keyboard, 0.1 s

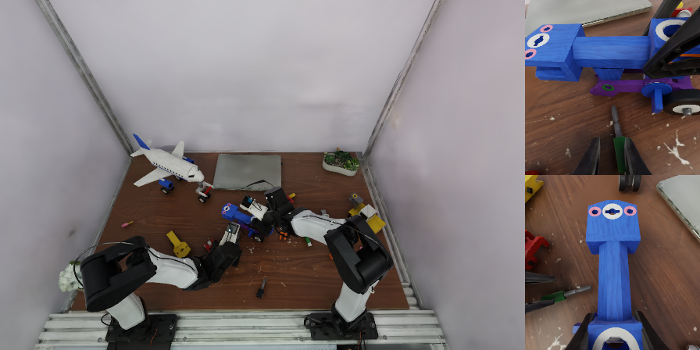R -31 825 450, -63 71 31, 43 -1 90, 36. L -99 861 388, 24 54 80, 94 8 -33, 25. Camera 896, 0 78 63, 100 -1 0

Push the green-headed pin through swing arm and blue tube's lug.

R> w1 x15 L> a1 s4 q1 z4
